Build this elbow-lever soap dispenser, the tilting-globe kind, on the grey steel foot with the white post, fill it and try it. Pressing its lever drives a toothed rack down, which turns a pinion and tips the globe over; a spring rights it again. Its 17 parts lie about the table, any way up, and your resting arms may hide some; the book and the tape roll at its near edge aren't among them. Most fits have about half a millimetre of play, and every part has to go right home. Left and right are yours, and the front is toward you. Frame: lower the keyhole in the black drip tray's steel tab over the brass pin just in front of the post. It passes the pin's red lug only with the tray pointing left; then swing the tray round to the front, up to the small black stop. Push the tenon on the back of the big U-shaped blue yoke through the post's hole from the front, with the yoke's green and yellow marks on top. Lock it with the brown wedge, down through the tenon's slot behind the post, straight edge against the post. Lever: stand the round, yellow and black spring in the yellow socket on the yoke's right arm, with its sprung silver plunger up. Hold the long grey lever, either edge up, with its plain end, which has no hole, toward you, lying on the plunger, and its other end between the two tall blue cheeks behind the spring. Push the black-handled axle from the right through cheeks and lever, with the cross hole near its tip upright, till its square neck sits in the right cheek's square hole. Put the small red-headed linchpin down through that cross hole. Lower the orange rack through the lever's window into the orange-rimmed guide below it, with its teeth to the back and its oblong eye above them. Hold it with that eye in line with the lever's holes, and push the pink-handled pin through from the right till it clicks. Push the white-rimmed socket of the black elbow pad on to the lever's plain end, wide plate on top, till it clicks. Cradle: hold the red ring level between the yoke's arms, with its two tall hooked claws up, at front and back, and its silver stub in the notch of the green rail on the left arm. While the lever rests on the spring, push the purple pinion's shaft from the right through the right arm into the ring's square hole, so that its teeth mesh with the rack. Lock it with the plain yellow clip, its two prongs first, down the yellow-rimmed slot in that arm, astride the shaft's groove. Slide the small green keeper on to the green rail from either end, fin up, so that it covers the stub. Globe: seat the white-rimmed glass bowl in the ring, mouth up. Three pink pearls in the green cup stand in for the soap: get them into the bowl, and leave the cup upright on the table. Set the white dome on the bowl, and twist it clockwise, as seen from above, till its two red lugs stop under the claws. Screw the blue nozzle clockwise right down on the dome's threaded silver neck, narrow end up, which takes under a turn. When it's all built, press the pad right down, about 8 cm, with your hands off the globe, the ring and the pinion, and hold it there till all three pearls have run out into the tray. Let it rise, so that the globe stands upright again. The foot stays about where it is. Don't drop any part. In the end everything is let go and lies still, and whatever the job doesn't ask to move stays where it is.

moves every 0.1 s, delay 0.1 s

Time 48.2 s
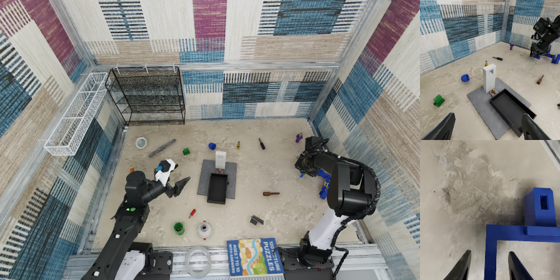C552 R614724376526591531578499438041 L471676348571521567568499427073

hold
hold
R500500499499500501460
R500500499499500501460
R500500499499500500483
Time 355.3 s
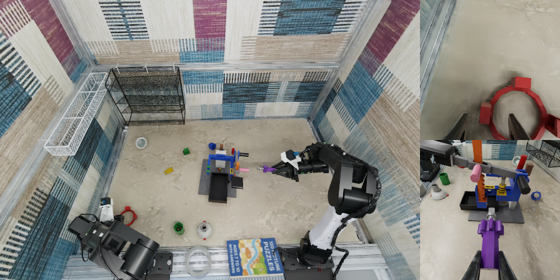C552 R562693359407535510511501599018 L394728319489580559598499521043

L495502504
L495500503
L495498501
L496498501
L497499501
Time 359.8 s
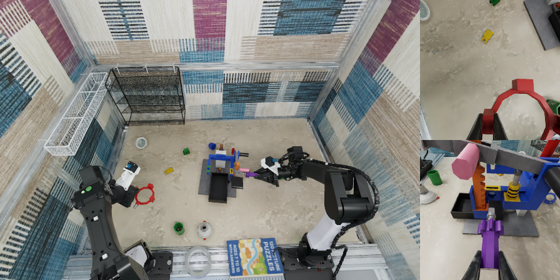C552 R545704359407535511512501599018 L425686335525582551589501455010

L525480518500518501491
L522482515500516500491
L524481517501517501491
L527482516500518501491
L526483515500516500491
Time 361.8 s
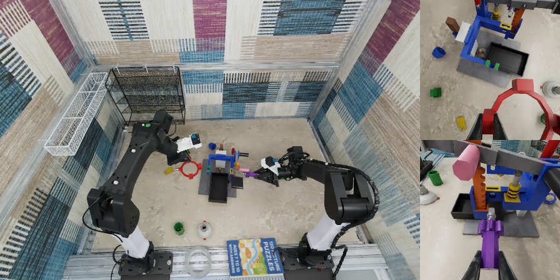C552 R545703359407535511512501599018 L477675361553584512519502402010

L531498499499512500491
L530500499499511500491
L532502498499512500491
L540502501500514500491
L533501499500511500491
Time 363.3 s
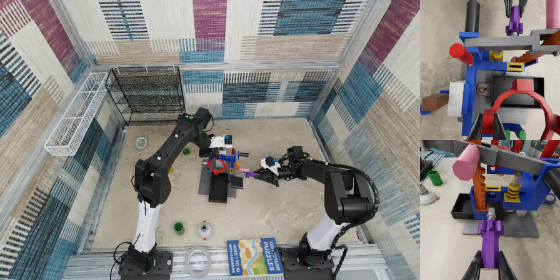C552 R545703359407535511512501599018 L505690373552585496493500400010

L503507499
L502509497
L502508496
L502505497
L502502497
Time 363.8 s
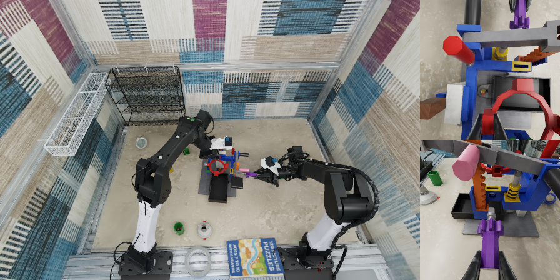C552 R545703359407535511512501599018 L505694374552585496493499400010

L502498497
L502494497
L502492496
L501492495
L501492495
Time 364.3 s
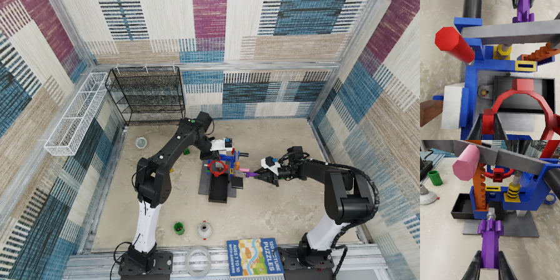C552 R545703359407535511512501599018 L506696374552585496493500400010

L501492495
L501492495
L501492495
L501492495
L501493496
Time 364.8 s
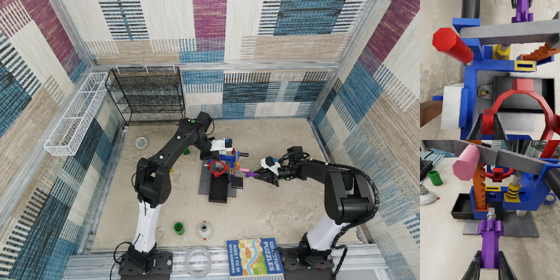C552 R545703359407535511512501599018 L506696374552585496492501400010

L500495497
L500498498
hold
hold
hold
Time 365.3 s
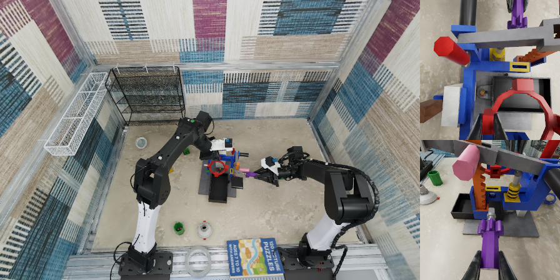C552 R545703359407535511512501599018 L506694373553585496492501400010

hold
hold
L501503500
L502505499
L504507498
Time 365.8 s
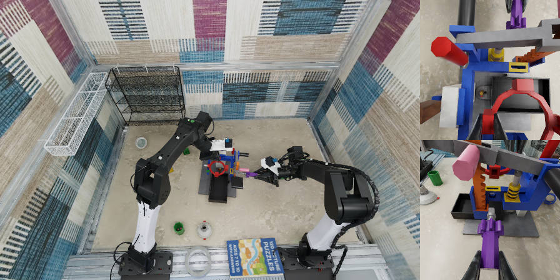C552 R545703359407535511512501599018 L506695372553585495492500400010

L506505499501501500491
L506503501
L506502503
L504502504
L503502504
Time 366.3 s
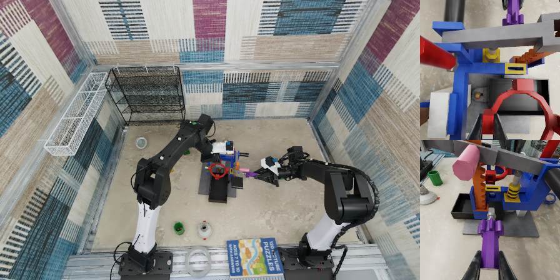C552 R545703359407535511512501599018 L507697371552585494490499400010

L502502504
L502502503
L502502503
L502502503
L502502503
L501502502
L500501501
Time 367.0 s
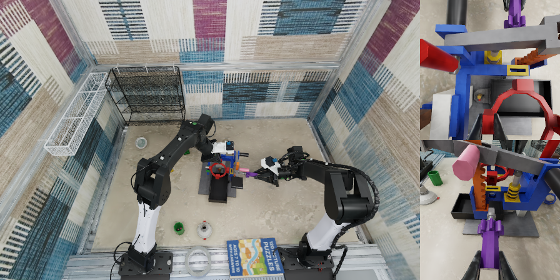C552 R545703359407535511512501599018 L507697372553585495490500401010

L500502501
hold
L499503501
L499505501
L498506501500499502491
L498508501
L501506501
L504505501501500501491
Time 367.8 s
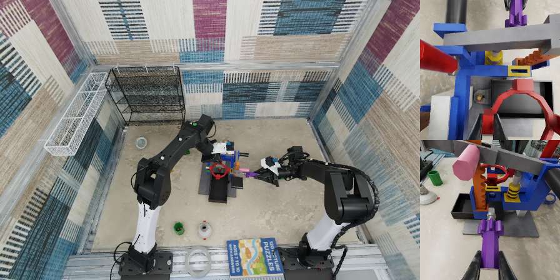C552 R545703359407535511512501599018 L508698372553585495490500400010

L507504501501500500491
L508504501501500499491
L505506501500500498491
L505507501500500497491
L504507501500500495491
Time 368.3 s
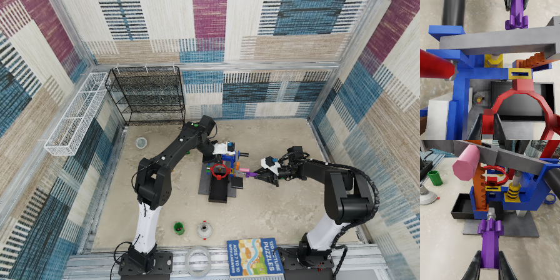C552 R545703359407535511512501599018 L509699371553585495491500400010

L504506501500501494491
L503507502499500494491
L501509502498500494491
L500510502498500495491
L498508502498500495491
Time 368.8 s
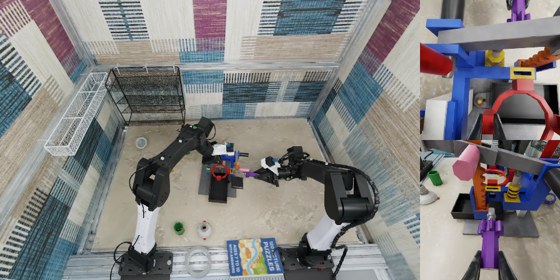C552 R545703359407535511512501599018 L508701372556583497491502400010

L499504501498500496491
L501502500498501496491
L501500500499501497491
L501500499499501497491
R508491500 L501500499499500497491
R515483499 L501499500499500497491
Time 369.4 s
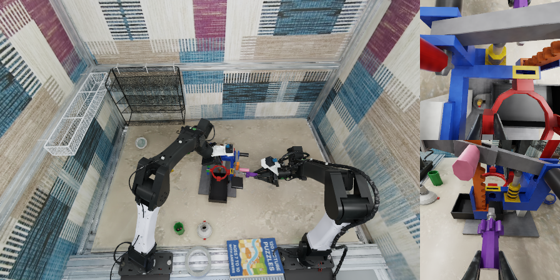C552 R545703359407535511512501599018 L508703372557582496491502400010

R508486501
R497493501 L500497500
R488500498 L501498499
R488501498 L501498499
R489500500
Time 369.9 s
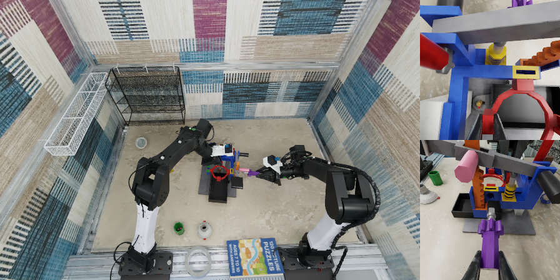C552 R546702359407535511512501599018 L509703372559581496491501400010

R491499502
R490500502
R490500502
R490500502
R492499502
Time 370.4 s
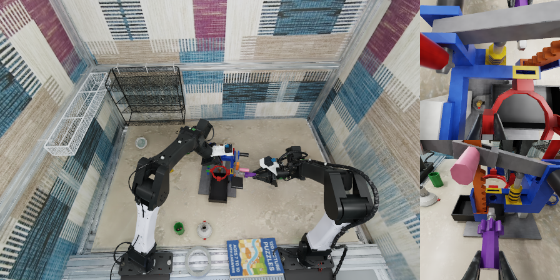C552 R543704359407534510512502599018 L509703372559581495491501400010

R495498503
R497497503
R498497502
R498498502
R499498501
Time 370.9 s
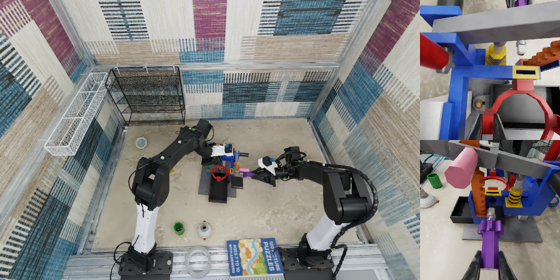C552 R542703359406533510512502599018 L509703372559581495491501400010

hold
hold
hold
hold
hold
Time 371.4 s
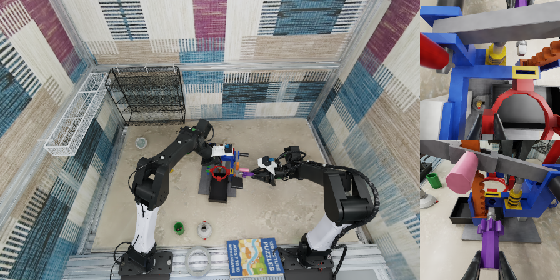C552 R542703359407534511512501599018 L509703372559581496491501400010

hold
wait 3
R497500500501499501490
R494500501
R493501501
R492501501
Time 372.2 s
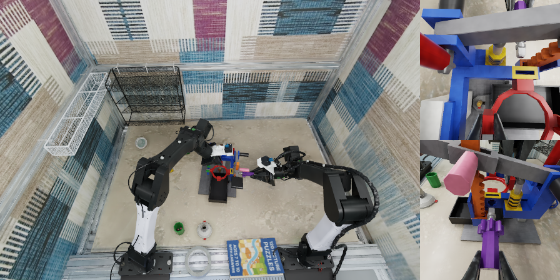C552 R540703360407534510511500599018 L509702372559581496491501400010

R492502501
R494502502
R497502502
R499501502
R500502501
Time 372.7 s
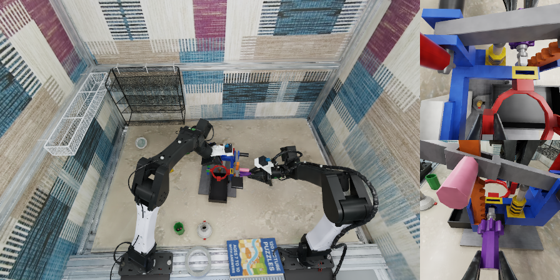C552 R538703360406534510511500599018 L509702372559581496491501400010

R500502501
R500502500
hold
hold
hold
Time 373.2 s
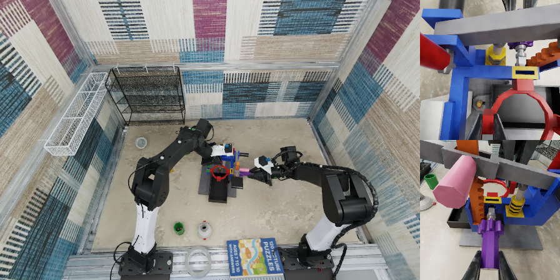C552 R538703360406534511511500599018 L509702372559581496491501400010

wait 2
R497501500
R495501501
R492501501
R492501502
R492501502
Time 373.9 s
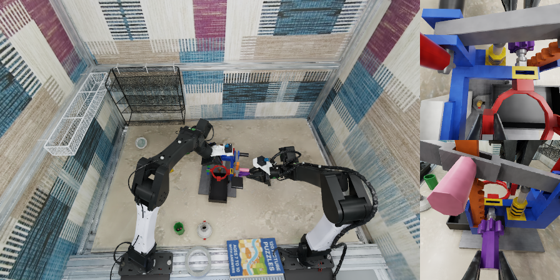C552 R536703360407534511511500599018 L509702372559581496491501400010

R491501502
R491501502
R491501502
R491501501
R490501502
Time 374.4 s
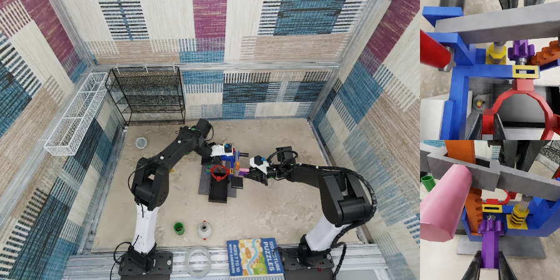C552 R533703360407534511512500599018 L508702372559581496491501400010

R500500500
R500500500500500500490
R500500499
hold
R497499499
R494499500
R492498500501499500490
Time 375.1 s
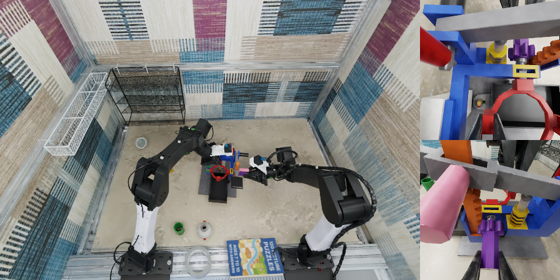C552 R533703360406534511513502599018 L508702372559581496492501400010

R489498500
R488497499503498501490
R489496499503497501490
R490496499503497501490
R490496499503497501490
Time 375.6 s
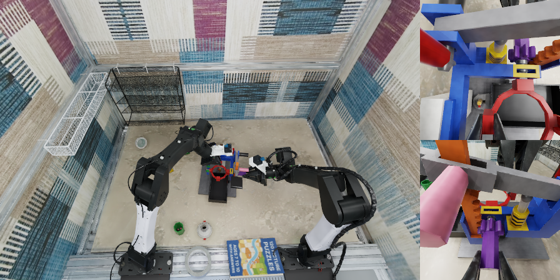C552 R532703360406533511513503599018 L508703372559581496491501400010

R490496499503497501490
R490496499503497500490
R490496499503497500490
R491496499504497500490
R491496499504497500490
R490496499504497500490
R491496499503497501490
R491496499503497501490
R492497499504497500490
R493499500504498500490
R494500500504498499490
R495501500504499499490
R493501500504499499490
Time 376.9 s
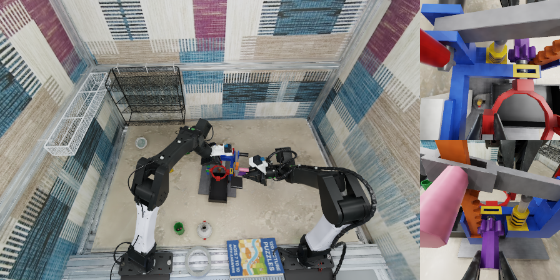C552 R532703360406533511513503599018 L508703372559581496491501400010

R492501500504498499490
R490500500503498499490
R489501499502498498490
R500500500500500500490
R500500500
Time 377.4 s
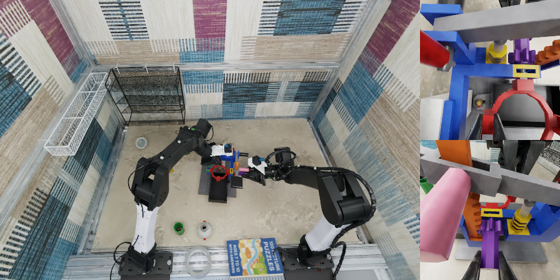C552 R531703361406533512513500599018 L508703372559581496492501400010

hold
hold
R500500500500500500525 L500500501500501499519
R500500499500500500525 L500500501500501499519
R500500500500500500521 L500500501500501500516
L496503502501500503500
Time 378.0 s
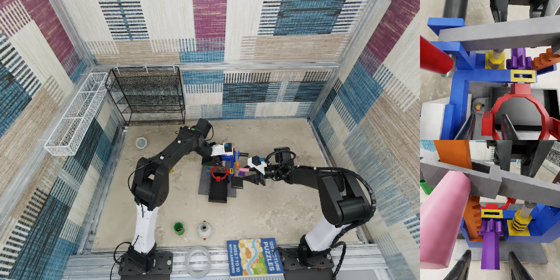C552 R531703360406533512513500599041 L509701372562579495491500400028

L494504502501500504500
L494505502501500504500
L495505502501500504500
L495505501501500504500
R507497499 L491500502501500504500
R512495499 L488495502501500503500
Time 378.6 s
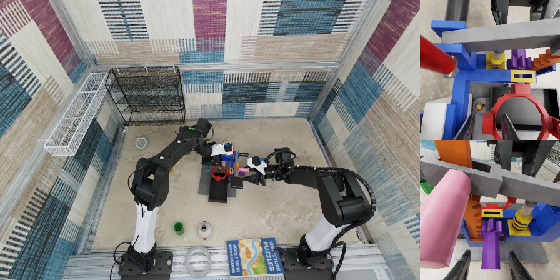C552 R531703360406533512513500599041 L509701372561579495491500400028

R515493498 L488491502
R512491499 L489493501
R510488499503498502500 L489493501500499501500
R508487500503498502500 L490492501
R509487500503498502500 L491489501
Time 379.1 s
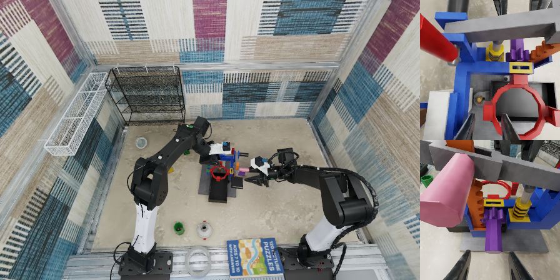C552 R535704359407535512514503599041 L506700372559581495491500400028

R509487500503498502500 L491488502
R509487499503498503500 L490488501501499500500
R509487499503498503500 L490488501
R506488499503498503500 L492489501
R503488500503498503500 L495490501
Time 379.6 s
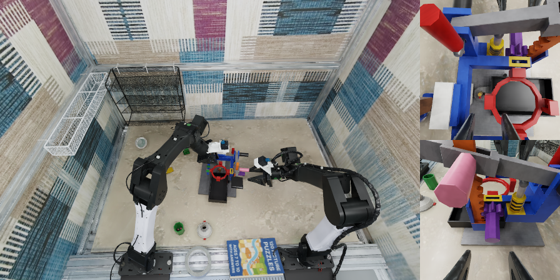C552 R538703359407536512514502599041 L504698372558581494492499400028

R501488500503498503500 L496491500
R501488500503498503500 L497492500
R501488501503498503500 L497492500
R501488501503499503500 L497492500
R501490501502499502500 L497492501
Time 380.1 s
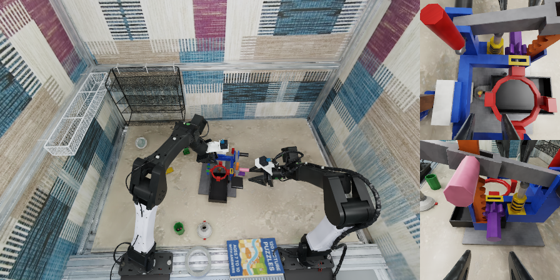C552 R539702359407535511513502599041 L503697372558581494492499400028

R500494500 L498493500
R500498500 L499496500
hold
L500502499
L500502500
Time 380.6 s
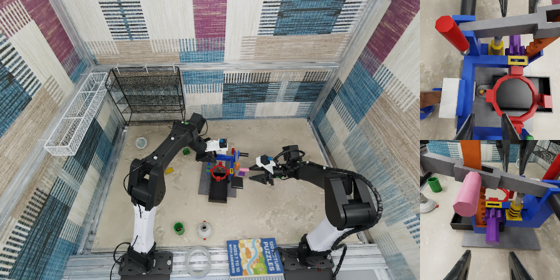C552 R539700359406533511512500599041 L503695373559581496492501400028

L500502500
L500502500
L500502500
L500502500
L500502500
L500502500
L500502500
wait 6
R501486500 L490495491498497504500
R501471499500501500500 L480488483497494507500
R501471499 L480487484497494507500
R505466491501503500532 L473482479497493508526
R508466484499506500532 L469482476497491510526
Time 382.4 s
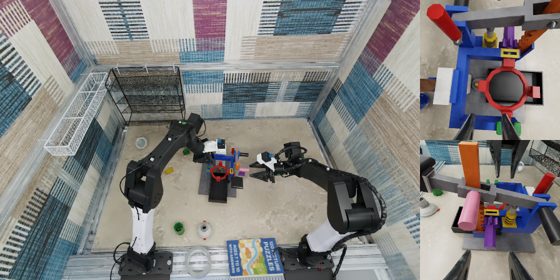C552 R539694359406533512512499599049 L499692370556583497495499400034

R509471483498506500517 L470488476495492510514
R510473477498508500500 L467494479494490513500
R512479472495510499500 L465500483494489514500
R512485472494510499500 L467505485494489514500
R514485471495514500500 L466508487493488516500
